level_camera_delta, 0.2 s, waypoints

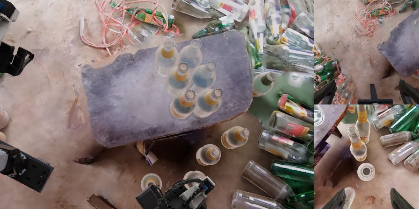R 107 1006 -51, 48 77 42, 67 -2 -74, 68. L -345 765 294, 21 89 40, 89 0 -46, 93. Camera 1078, 0 98 20, 100 0 0

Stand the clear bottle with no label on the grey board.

R513535514500500501499
